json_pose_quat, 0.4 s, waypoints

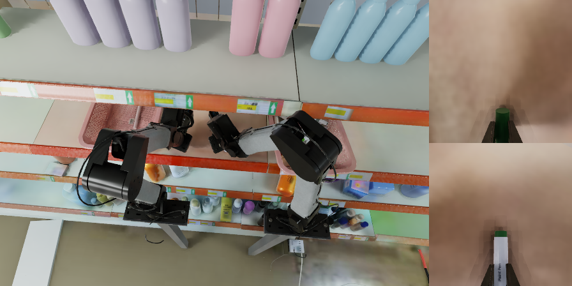R 301 49 16, 57 26 -78, 49 -87 8, 12. L 270 191 18, 43 -5 -90, -31 -95 -9, 13. Camera -180 34 844, 48 3 -88, 9 -100 1
{"right": {"position": [0.301, 0.049, 0.016], "rotation": [0.049, -0.908, -0.254, -0.330], "gripper": 0.012}, "left": {"position": [0.270, 0.191, 0.018], "rotation": [0.011, -0.961, 0.164, -0.222], "gripper": 0.013}}

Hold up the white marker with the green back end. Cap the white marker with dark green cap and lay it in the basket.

{"right": {"position": [0.290, 0.036, 0.058], "rotation": [0.064, -0.914, -0.220, -0.336], "gripper": 0.000}, "left": {"position": [0.251, 0.185, 0.056], "rotation": [-0.030, -0.963, 0.161, -0.214], "gripper": 0.000}}
